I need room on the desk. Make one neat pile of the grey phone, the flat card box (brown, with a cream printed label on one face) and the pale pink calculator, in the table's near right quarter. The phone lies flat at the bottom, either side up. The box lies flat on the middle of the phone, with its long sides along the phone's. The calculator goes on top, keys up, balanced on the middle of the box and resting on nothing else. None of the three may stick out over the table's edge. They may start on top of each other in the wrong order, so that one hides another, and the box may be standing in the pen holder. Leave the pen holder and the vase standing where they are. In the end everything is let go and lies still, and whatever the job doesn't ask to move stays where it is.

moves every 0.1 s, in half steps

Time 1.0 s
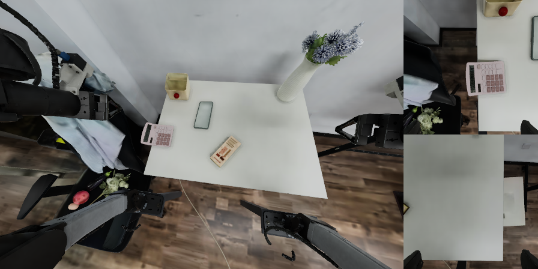C567 R593583283505589546599499490093 L418580307505587549599502487093

R479514511 L501518502
R457526521503502501500 L503536505501498497500
R417550539506502499500 L506572508499498494500
R393558549511508499500 L507588514503496492500
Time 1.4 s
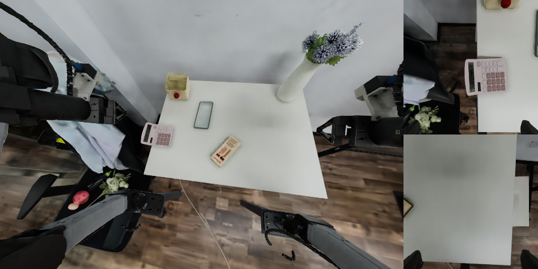C567 R583590286503590543600499495093 L418589307505589546599501487093

R381560562517512498500 L510596519506496490500
R387558573522520500500 L515594528510496488500
R390556578525524500500 L516590535513496486500
R389560585523526501500 L517588536515496485500
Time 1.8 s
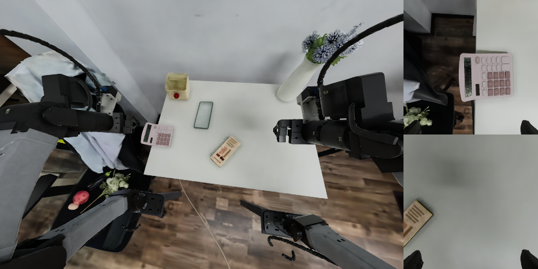C567 R561603294504588547600498496093 L419609307507590543599497490093

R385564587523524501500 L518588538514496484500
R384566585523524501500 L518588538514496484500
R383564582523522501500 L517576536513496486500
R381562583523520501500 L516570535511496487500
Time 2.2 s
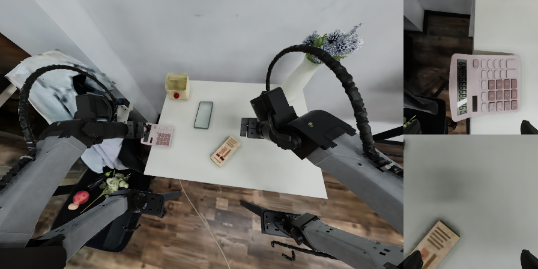C567 R540617304507586551600496492093 L420625310511589545599492492093

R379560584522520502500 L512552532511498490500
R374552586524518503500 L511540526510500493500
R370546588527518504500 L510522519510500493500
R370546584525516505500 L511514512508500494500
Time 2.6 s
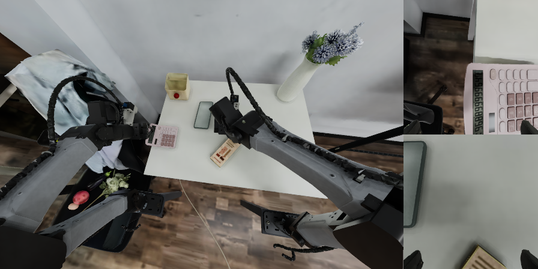C567 R519631316510583555599496488093 L421632312512587548599491493093

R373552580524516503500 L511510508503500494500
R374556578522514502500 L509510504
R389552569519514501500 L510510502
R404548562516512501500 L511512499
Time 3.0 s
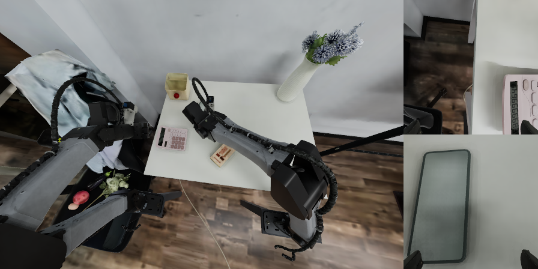C567 R497642327510578561599499485093 L421633313512586549599491493093

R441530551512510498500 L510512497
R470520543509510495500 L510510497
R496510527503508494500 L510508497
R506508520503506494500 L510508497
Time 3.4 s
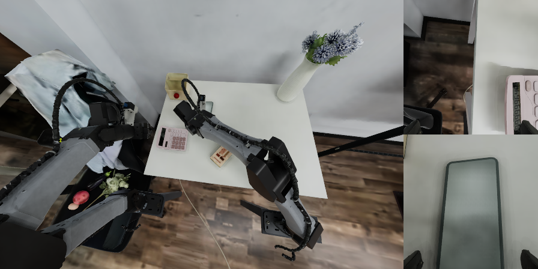C567 R489646334510576564599501483093 L421633314512586550599490493093

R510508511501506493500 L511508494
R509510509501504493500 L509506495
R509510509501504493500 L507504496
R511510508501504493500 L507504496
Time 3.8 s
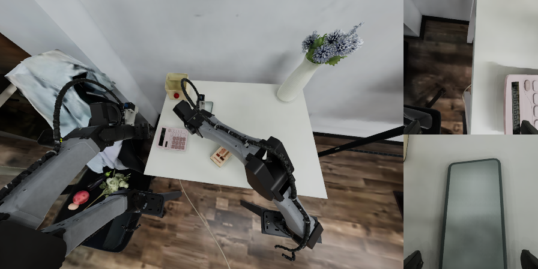C567 R489646334510576564599501483093 L421634313513586549599490493093

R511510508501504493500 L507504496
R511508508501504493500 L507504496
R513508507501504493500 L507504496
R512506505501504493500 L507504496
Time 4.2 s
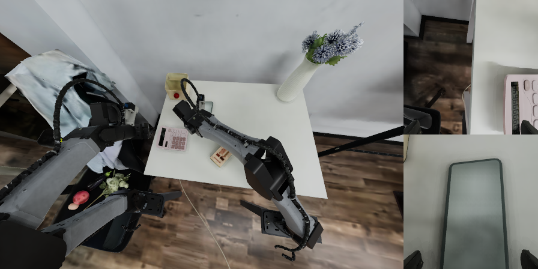C567 R488646335510576564599501483093 L421634313513586549599489493093

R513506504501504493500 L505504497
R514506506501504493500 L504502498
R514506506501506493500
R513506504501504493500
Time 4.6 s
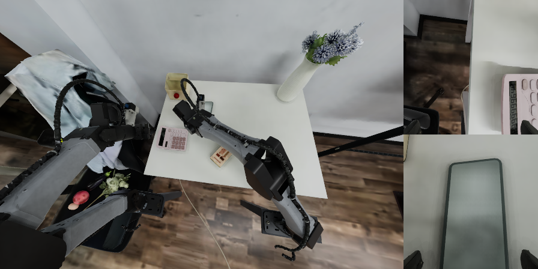C567 R488646335510576564599501483093 L422634313514586549599488492093

R513506507501504493500
R513508504501504493500
R514508506501504493500
R514508506501504493500
R513508504501504493500
R516518517501506493500 L504504495498502492460
R518528529503506492500 L507506492498502483460
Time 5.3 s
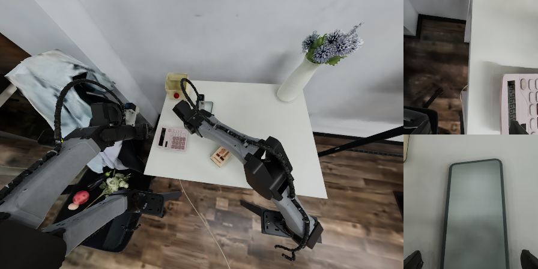C567 R488647335510576564599501483093 L423634313516586548599486492064

R521540545503506494500 L514512484496502466471
R527548551504506491500 L518514479496502453491
R524542551505504493500 L525514478495502444500
R516534544506502495500 L532510479495504439500
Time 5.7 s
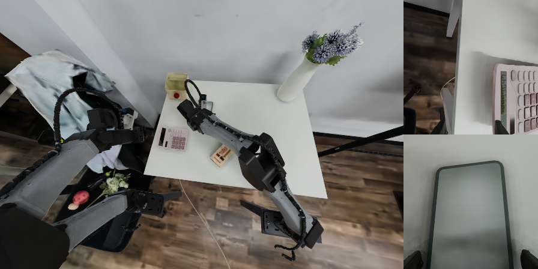C567 R491654341513576564598500481093 L424638309533583545594465495046

R510520531504502495500 L537506481498506436500
R504510525 L537502481499506433500
R508512519 L537500481501508436500
R512514514 L535496484502508440500
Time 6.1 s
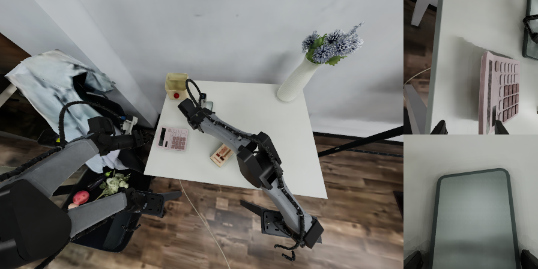C567 R491655344512575566598501481093 L428642305557571541578438498046

R513516511 L531492490506508456500
R513518511 L522490495507506467500
R512518510 L516488501509506482500
R511518508 L509492504508504489500
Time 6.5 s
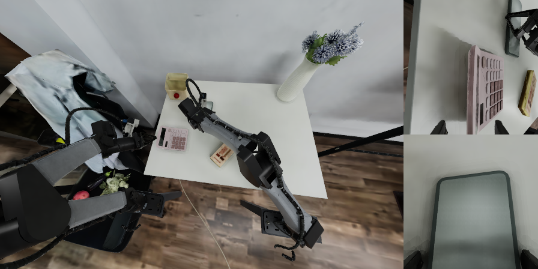C567 R491655345512574566598501481093 L431642304568562540568427497046

R511518508 L505494502505502493500
R511518508 L504496500504502495500
R513518507 L504494498504502495500
R512518505 L504494498
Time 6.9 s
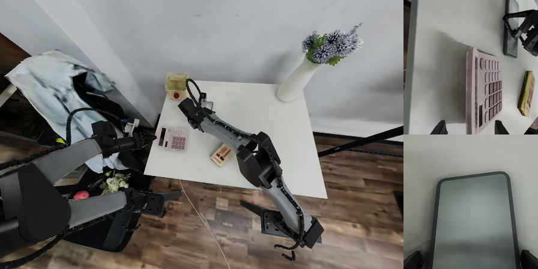C567 R491655345512574566598501481093 L431642305568560541567426496046

R512518505 L504494498
R512518505 L502494499
R512518505 L502494499
R512518505 L502494499
R512518505 L502494499
R512518505 L502494499
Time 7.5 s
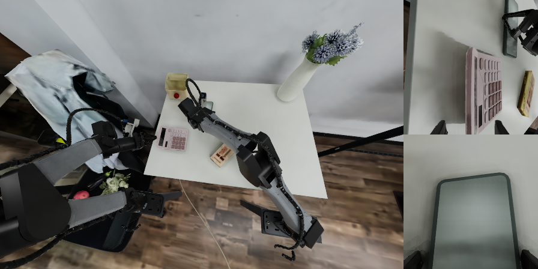C567 R491655346513574566598500481093 L431642305569560541567426495046

R511516503 L502494499
R509516500 L501496497
R507516496
R508516494
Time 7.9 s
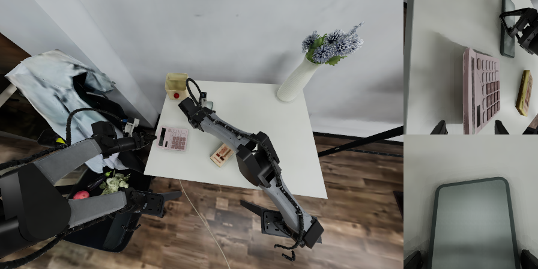C567 R491655346513573567598500481093 L432642305570559541566425494046

R508516494
R506516495
R506516495
R508516494
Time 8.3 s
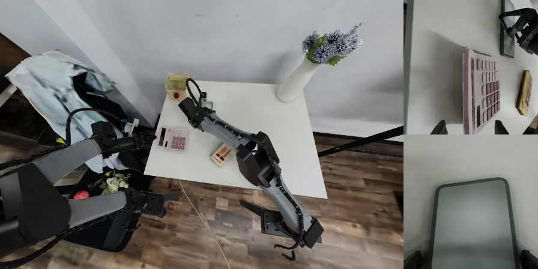C567 R491655347513573567598500480093 L431641305570558542566426493046

R507516492
R507516492
R507516492496500497460
R507516492496500497460
R507518492494498497460
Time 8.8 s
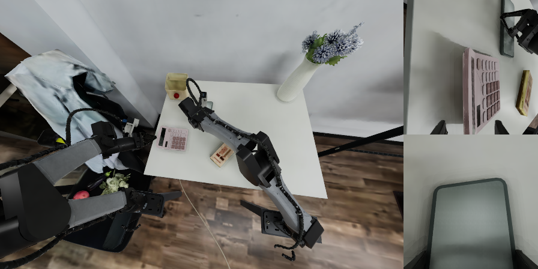C567 R491655347513573567598500480081 L431641305570558542566425494046

R506516490494500497460
R506518490494500497460
R509504486494500497490
R510490484494500497490
R517462476494500497490
R522436468494500497490
R539420455496506497490
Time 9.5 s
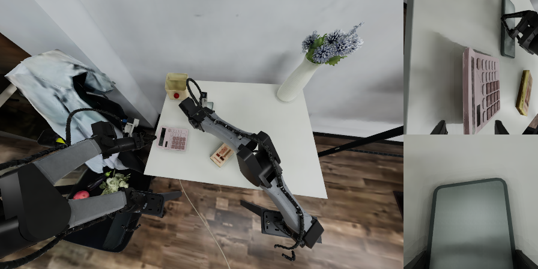C567 R493655345515574566598498480081 L431641305570558542566425494046

R553406445497512499490
R575406436502524504490
R588408436507534505490
R605414434515544508490
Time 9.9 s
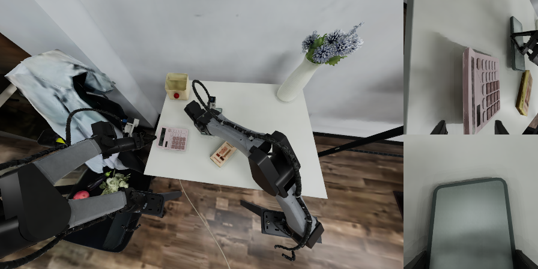C567 R505653333524578558596492472081 L431641305570558542566425494046

R613414436520550508490
R618418436524552508490
R617420439526554507490
R618426436525554505490
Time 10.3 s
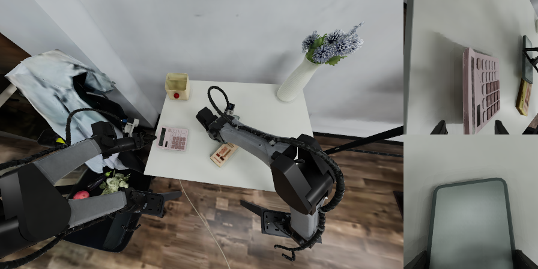C567 R523650321537577552586492450081 L431641305570558542566425494046

R620432435524554503490
R624436431522554502490
R627440427521554501490
R627442424521552501490
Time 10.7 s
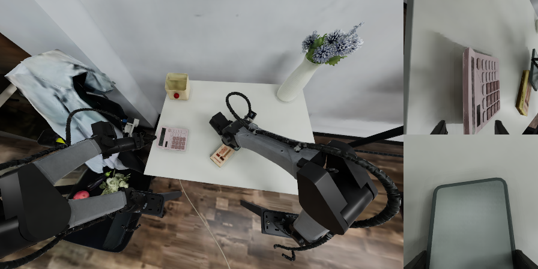C567 R542648310549576543571494429081 L431641305570558542566425494046

R626444422520552499490
R626448418519550497490
R626452418518550495490
R619460422515546494490
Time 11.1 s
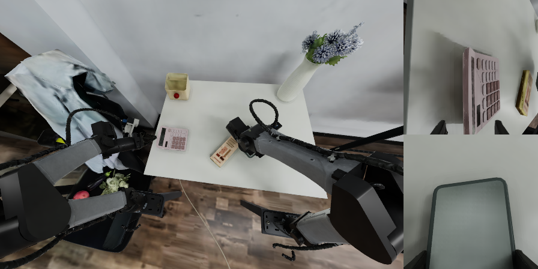C567 R560646298559575531550497413081 L431641305570558542566425494046

R610468426512544494490
R580488447512530494490
R555506462511520492490
R528518481511510492490
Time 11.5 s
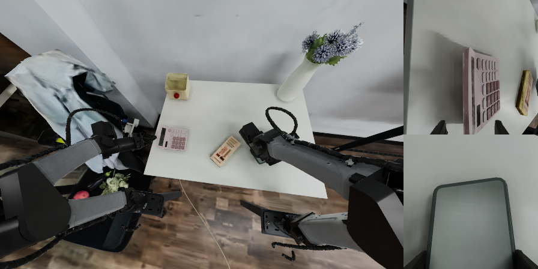C567 R572650290564574522535497406081 L431641305570558542566425494046

R514522497512504494490
R511522503511502494490
R510520502510502493490
R509506500508502494490
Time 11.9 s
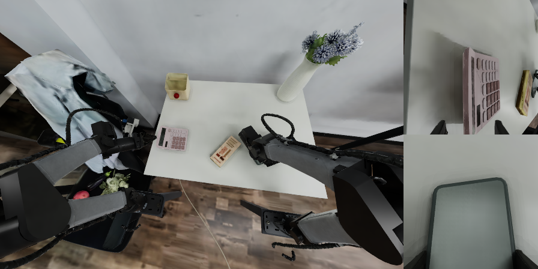C567 R573655290564573523534500406081 L431641305570558542566425494046

R508502498506500495490
R507504496506500495490
R507506496506500495490
R508508494504500495490
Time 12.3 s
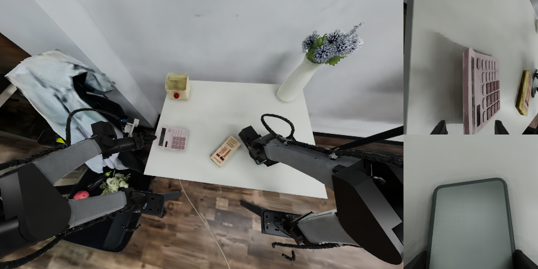C567 R573655290564573523534500406081 L431641305570558542566425494046

R508510494504500495490
R507510492
R507510492
R506510490
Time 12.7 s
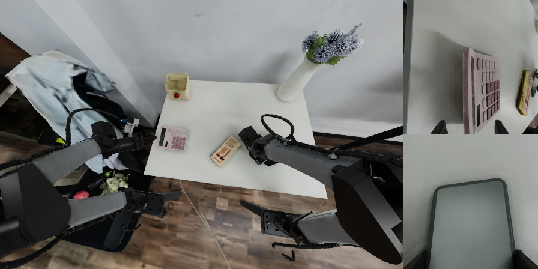C567 R573655291565572524535500406081 L431641305570558542566425494046

R506510490
R506510490
R506510490
R506510490
R504510491
R504510491
R506510490
R506510490
R504510491
R504510491
R504506491502502499514
R504500491502502499514
R504500491502502499513
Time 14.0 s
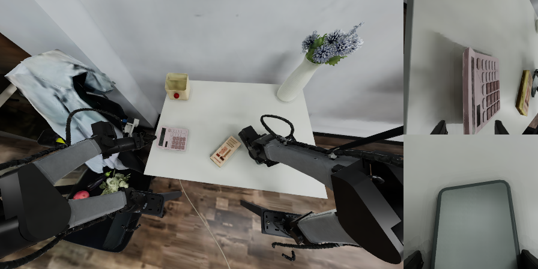C567 R573655292565571526535502406093 L431641305570558542566425494046

R505504484
R502498483
R500494482
R493478479
R485462476
R469434471
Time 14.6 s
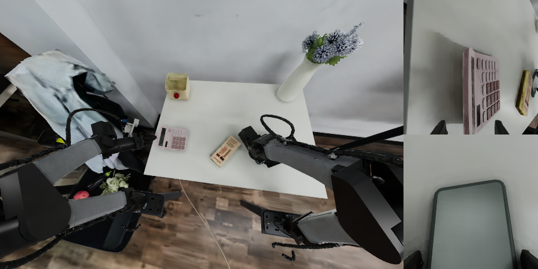C567 R573654291566571524534501406093 L431641305570558542566425494046

R452408469
R427400468497494506500
R416406460491490509500
R394430456482478516500
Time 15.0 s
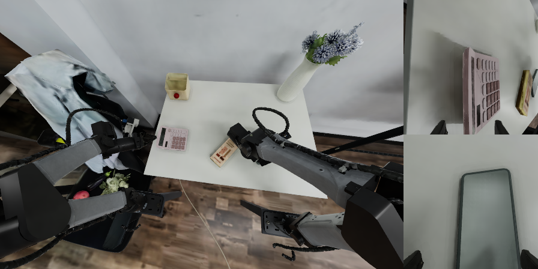C567 R559642291561574529539504408093 L431641305570558542566425494046

R377450456473470521500
R362464457468464526500
R355472461467462527500
R355484461464458526500
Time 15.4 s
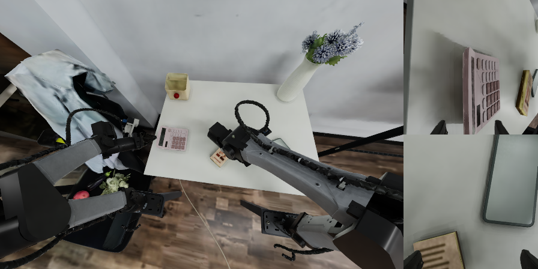C567 R535637290543585532554504416093 L431641305570558542566425494046

R360488461461456525500
R388494464466462522500
R413498467473468517500
R456510469479478507500
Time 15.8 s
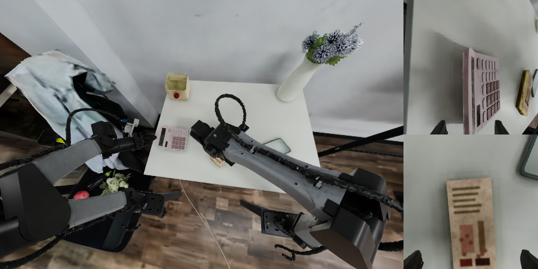C567 R516638289526592527567503426093 L431641305570558542566425494046

R483516475485486501500
R499512480489490501500
R502506483494494501500
R505504484496494500500
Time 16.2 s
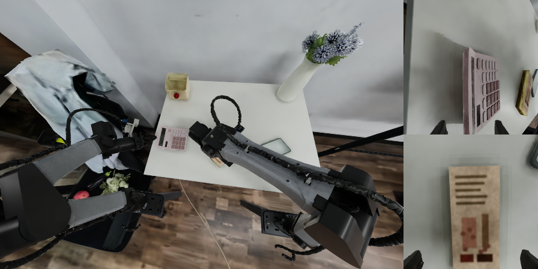C567 R514640288524594525570501429093 L431641305570558542566425494046

R505502484496496497500
R506500486
R508500485
R508500485
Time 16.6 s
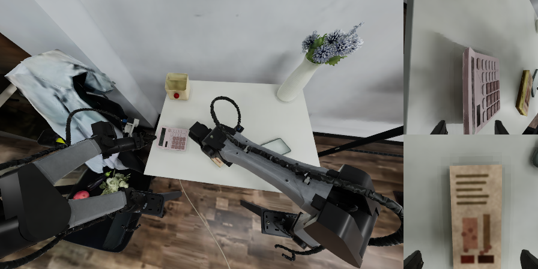C567 R514641289524594525571501429093 L431641305570558542566425494046

R510498484496496497500
R510498484496496497500
R510498484496498497500
R510494484
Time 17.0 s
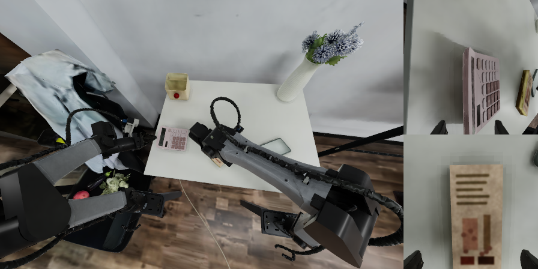C567 R514641289524594525571501429093 L431641305570558542566425494046

R510494484
R510494484
R510494484
R510494484
R508494485
R505490488
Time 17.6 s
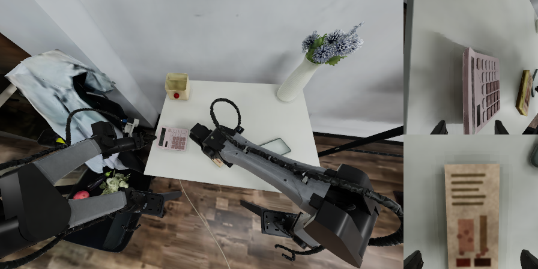C567 R515642288525594524571499429093 L431641305570558542566425494046

R504488491
R503486492
R503488492
R503486494
R503486494
R503486494
R503486494
R503486494
R502488495
R502488495
R500486496
R503502501 L513508507
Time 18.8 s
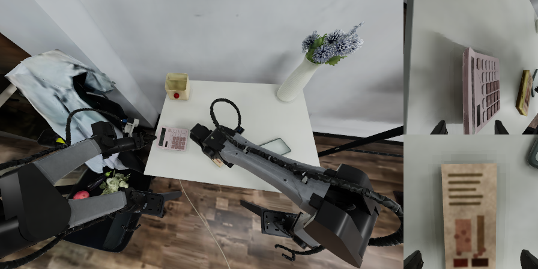C567 R515643287525594523571498429093 L431642305570558542566425494046

R505518506 L524518512
R507534510501498502500 L533526516499498503500
R504542516 L534530523
R502540521 L524528528500496504500
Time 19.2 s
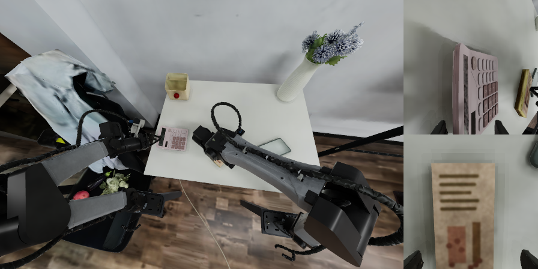C567 R517647287525594523571498430093 L437644305571558540565424494046

R499538521 L516526530503494505500
R498534517 L507524526503494505500
R498530513 L504520520503496505500
R498524510 L500516518500496504500
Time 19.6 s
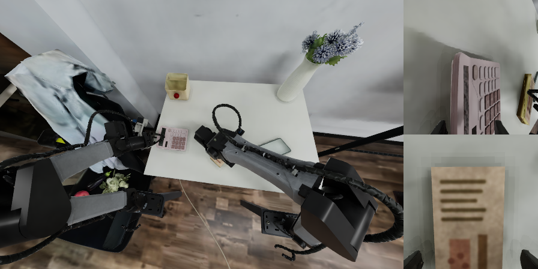C567 R517650289524594524571499430093 L439646307571558541565424495046

R499520507 L501514515
R501518506 L501514511
R501518506 L503514510
R502518504 L500514509
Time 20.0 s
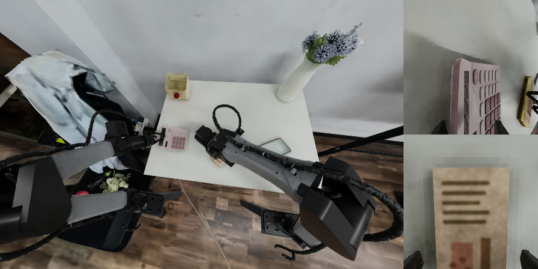C567 R517651290524594525572500430093 L440647309570558542565424495046

R502516504 L499514507
R501514502 L498514505
R501514502 L498514505
R501514502 L498514505
R501514502 L499514503
R501512502 L499514503
R501512502 L499514503
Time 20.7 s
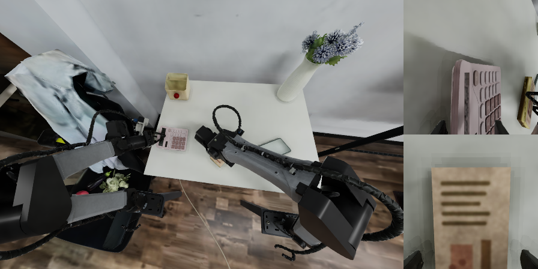C567 R517652290524594524572500430093 L440647309570558542565424495046

R501512502 L499512503
R501508502 L499512503
R501508502 L499512503
R501508502 L499512503
R501508502 L499512503
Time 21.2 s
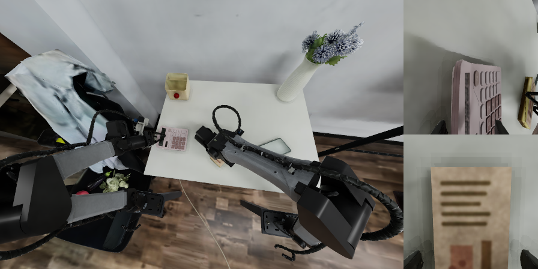C567 R517652290524594524572500430093 L440647309570558542565425495046

R501508502 L499512503
R501506502 L499510503
R501504502 L499506503
hold
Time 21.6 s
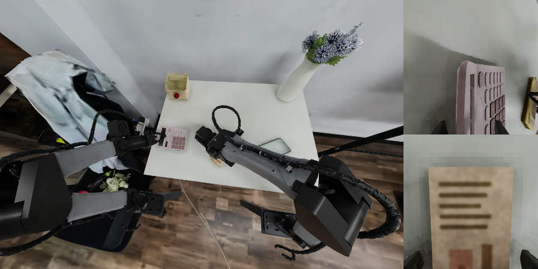C567 R517653290524594524572499430093 L440648309569559542566425496046

hold
hold
hold
hold
hold
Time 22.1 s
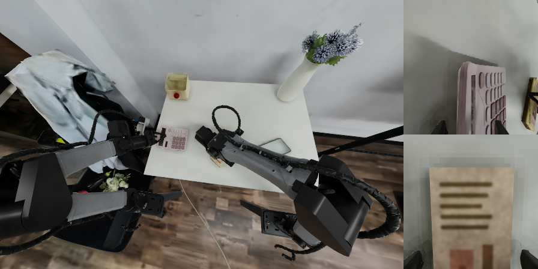C567 R517653290524594524572499430093 L440649309569559542567426496046

R500500500500500500460 L500500500500500500460
R500500500500500500460 L500500500500500500460
R500500500500500500460 L500500500500500500475
R500500500500500500460 L500498500500500500485
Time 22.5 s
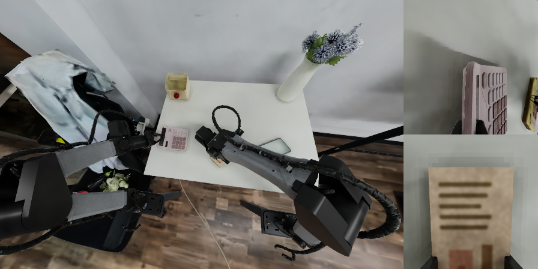C567 R517653290524594524572499430057 L440649309569559542567426496015

R500500500500500500460 L500498500500500500485
R500500500500500500460 L500498500502500499485
R500500500500500500460
R500484500
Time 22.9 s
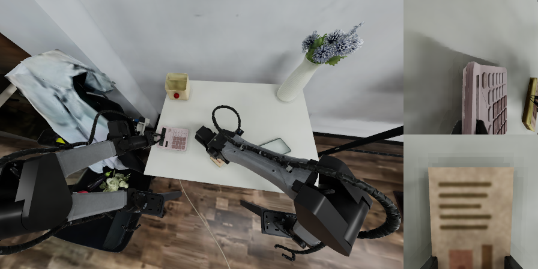C567 R517653290524594524572499430057 L440649309569559542567426496015

R500470500
R502440499 L500484500
R503410501 L500470500
R516398501503506501490 L500444500
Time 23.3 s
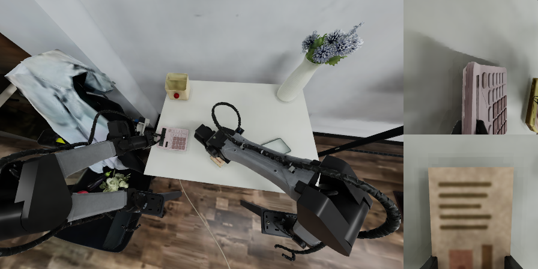C567 R518649290525594522572497430057 L440648308569560541567426497015

R534396496504512503490 L501418502
R567416485503522501490 L504400507
R589434480503530501490 L508398507
R609458475503538501490 L521416498
